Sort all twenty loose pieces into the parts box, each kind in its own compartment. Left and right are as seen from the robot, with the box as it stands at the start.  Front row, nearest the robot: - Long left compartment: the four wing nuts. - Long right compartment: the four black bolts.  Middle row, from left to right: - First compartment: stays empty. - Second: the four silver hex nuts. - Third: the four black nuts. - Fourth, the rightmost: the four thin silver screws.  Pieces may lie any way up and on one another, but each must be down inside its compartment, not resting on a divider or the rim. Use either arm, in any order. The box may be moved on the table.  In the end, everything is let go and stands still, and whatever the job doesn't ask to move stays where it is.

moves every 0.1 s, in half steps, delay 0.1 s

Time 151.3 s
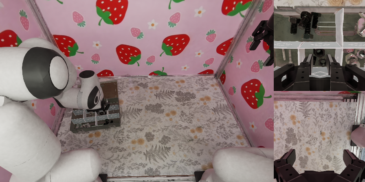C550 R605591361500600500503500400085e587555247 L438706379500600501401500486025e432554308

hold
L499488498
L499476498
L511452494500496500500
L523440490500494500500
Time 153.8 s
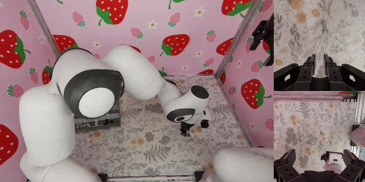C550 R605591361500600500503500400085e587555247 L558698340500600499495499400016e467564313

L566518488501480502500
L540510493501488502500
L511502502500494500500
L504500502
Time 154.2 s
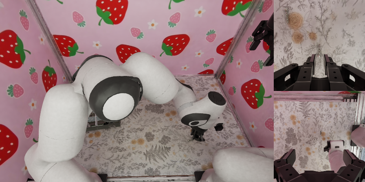C550 R605591361500600500503500400085e587555247 L570701337499600499509499400016e476571316

hold
hold
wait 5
L500516500
L500532500
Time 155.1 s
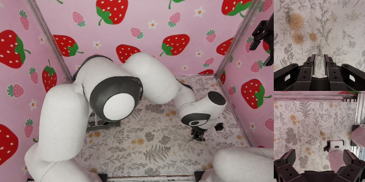C550 R605591361500600500503500400085e587555247 L570702337500600499509499400016e477572316

L501552502
L504558502
L504544502
L504532502
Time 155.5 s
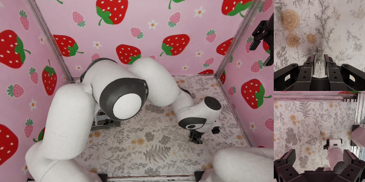C550 R605591361500600500503500400085e587555247 L570712337500600498509498400016e480576319

L502516503
L502510503
L501504502503500500484
L501502502503500500484
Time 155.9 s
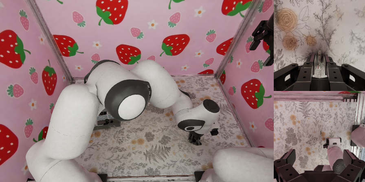C550 R605591361500600500503500400085e587555247 L570715337500600499509499400015e482578320

L503500500503500500487
L501500502501500502495
L500500503501498502495
L500500503501498502495
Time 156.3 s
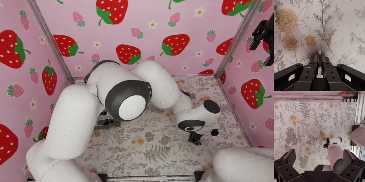C550 R605591361500600500503500400085e587555247 L570715337500600499509499400005e482578319

L502500499
L502500499
hold
hold
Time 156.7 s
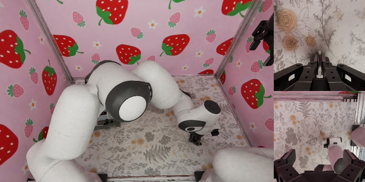C550 R605591361500600500503500400085e587555247 L570715337499600500509500400005e482578319

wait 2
L500488500
L500476500
L490442503500504500495
L479418506499508498495
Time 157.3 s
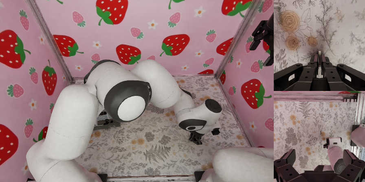C550 R605591361500600500503500400085e587555247 L571712337499600500509500400005e480576318

L446414518497518500495
L420426527498528501495
L389460538497536500495
L377480542499544498495
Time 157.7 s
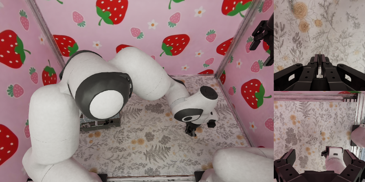C550 R605591361500600500503500400085e587555247 L559696343499600500492500400005e468565313

L369498545499546498495
L372500545499546498495
L375496546499546498495
L372496545499546498495
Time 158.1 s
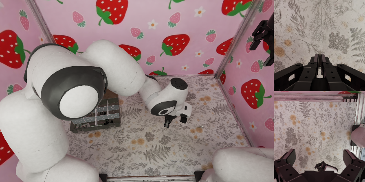C550 R605591361500600500503500400085e587555247 L532695353499600500458500409005e455557308

L372498545499546498495
L375500546499546498495
L374498549499546498495
L373498547499546498495
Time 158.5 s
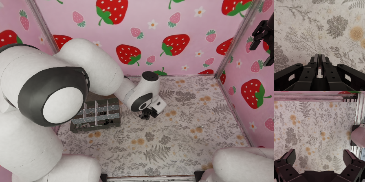C550 R605591361500600500503500400085e587555247 L505695364499600500429499429005e447553302

L373498547500546497495
L373500547500546497495
L374500549502546499495
L374500549500544500495
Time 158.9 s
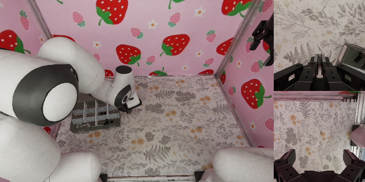C550 R605591361500600500503500400085e587555247 L478695374500600500409500458005e442551299

L395506540500538500495
L413514534500532500495
L454534522499520498495
L474548512499508498495
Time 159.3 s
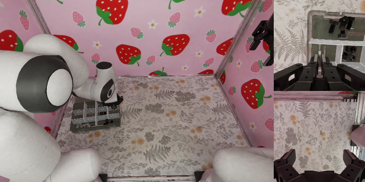C550 R605591361500600500503500400085e587555247 L457697382499600500401499483005e437552303

L495556504
L500552503
L500536503
L500522503
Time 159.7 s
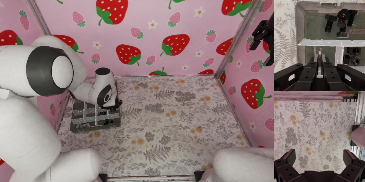C550 R605591361500600500503500400085e587555247 L456707383500600499401500485005e433556313

L497506502503500500514
L500502500503500500508
L499500498500500500508
hold
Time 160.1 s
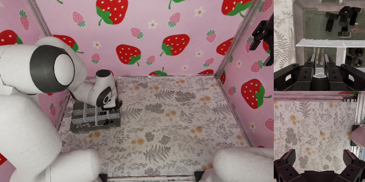C550 R605591361500600500503500400085e587555247 L456709383500600500401500485013e433557316

hold
hold
hold
hold
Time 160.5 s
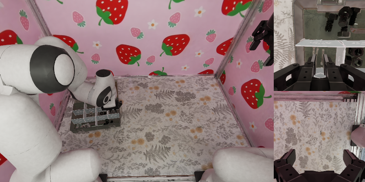C550 R605591361500600500503500400085e587555247 L455709383500600500401500485013e433557315

hold
hold
L500488500
L500476500
L503448498
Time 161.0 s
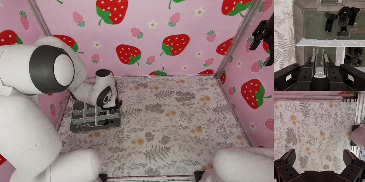C550 R605591361500600500503500400085e587555247 L455708383500600500401500485013e433557313

L508430497500498500500
L536440491500488500500
L559462486500480500500
L599490479499472498500
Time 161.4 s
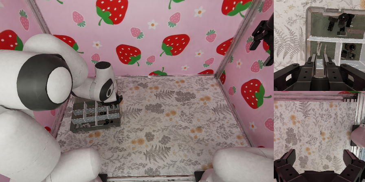C550 R605591361500600500503500400085e587555247 L460696382500600501402500479013e438552302

L616498478500462500500
L632500477498458501500
L633502478498458501500
L630502481498458501500
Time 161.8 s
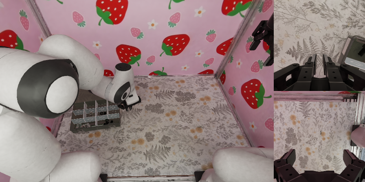C550 R605591361500600500503500400085e587555247 L485695377500600500412500453013e442553303

L629502479501458502500
L632502477500458500500
L633502478498458501500
L628502482500456503500
